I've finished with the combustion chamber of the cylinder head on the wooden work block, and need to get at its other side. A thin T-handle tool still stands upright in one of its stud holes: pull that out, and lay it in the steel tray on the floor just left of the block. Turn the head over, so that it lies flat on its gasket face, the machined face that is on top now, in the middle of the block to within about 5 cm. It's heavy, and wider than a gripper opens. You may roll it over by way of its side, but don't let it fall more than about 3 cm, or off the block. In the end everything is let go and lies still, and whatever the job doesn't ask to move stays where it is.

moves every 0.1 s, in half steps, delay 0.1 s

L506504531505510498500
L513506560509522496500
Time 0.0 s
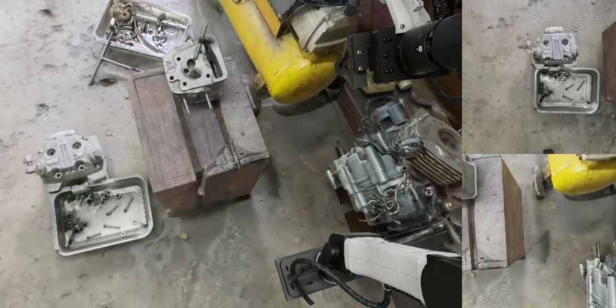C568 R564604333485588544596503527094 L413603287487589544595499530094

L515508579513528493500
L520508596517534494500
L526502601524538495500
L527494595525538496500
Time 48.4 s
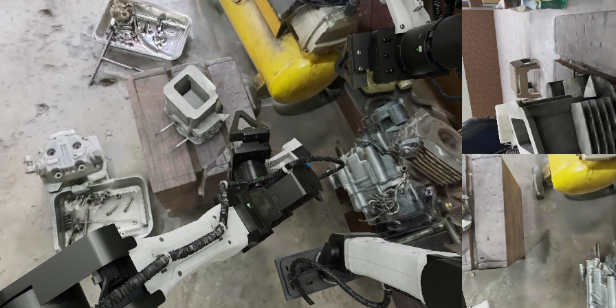C568 R564604333485588544596503527094 L521648321484534593510594468093

hold
L499496502
L500496500
L499496502
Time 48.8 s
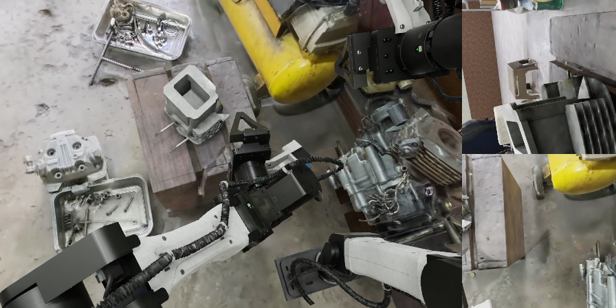C568 R564604333485588544596503527094 L521649321485534593510594467093

L499496502
L500496500
L500496500
L499496502
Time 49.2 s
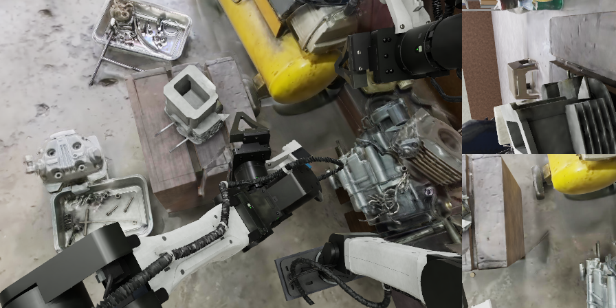C568 R564604333485588544596503527094 L521649321485534593510594467093

hold
hold
hold
hold
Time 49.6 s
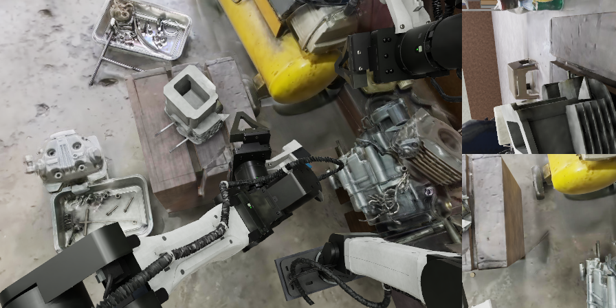C568 R564604333485588544596503527094 L521649321485534593510594467093

hold
hold
hold
hold
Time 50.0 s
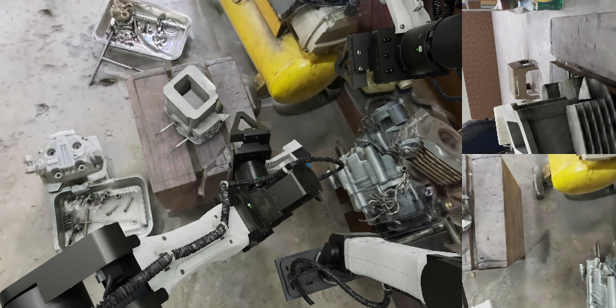C568 R564604333485588544596503527094 L521649321485534593510594467093

done
